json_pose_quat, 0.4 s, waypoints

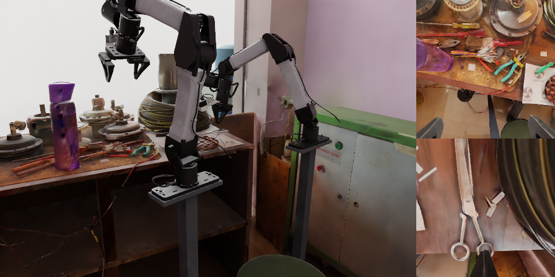R 376 -152 45, 7 16 -98, 97 -23 3, 0. L 270 352 295, 44 -1 -90, -1 -100 0, 92. Camera -695 824 413, 73 -62 -30, -65 -76 0
{"right": {"position": [0.376, -0.152, 0.045], "rotation": [0.042, -0.781, -0.619, -0.077], "gripper": 0.000}, "left": {"position": [0.270, 0.352, 0.295], "rotation": [0.002, 0.974, -0.003, 0.226], "gripper": 0.092}}

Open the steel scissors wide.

{"right": {"position": [0.366, -0.147, 0.025], "rotation": [0.059, -0.775, -0.627, -0.059]}}
